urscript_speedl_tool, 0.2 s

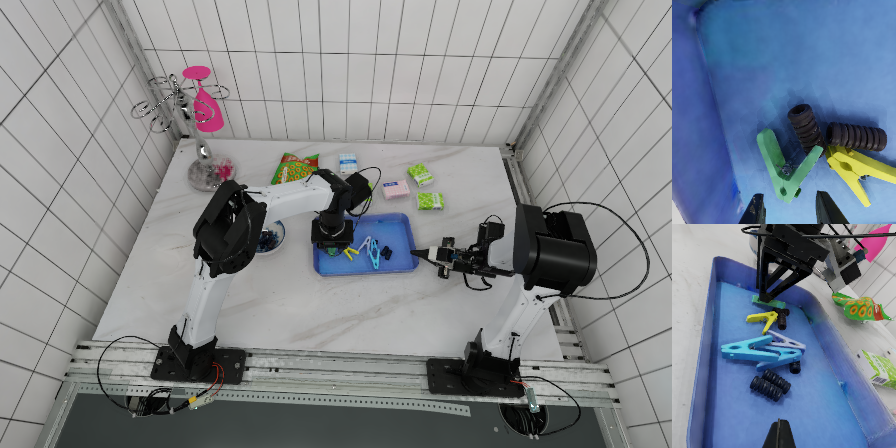R 199 782 452, -93 18 31, 19 -46 87, 0. L -14 800 476, -1 100 0, 100 1 0, 30. Camera 833, -1 82 57, 100 1 0

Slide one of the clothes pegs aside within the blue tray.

speedl(in_tool([0.000, 0.000, 0.000, 0.00, 0.00, 0.00]), a=5) # right
rq_move(255) # right
speedl(in_tool([0.001, 0.000, 0.023, 0.00, 0.00, 0.00]), a=5) # left
rq_move(172) # left
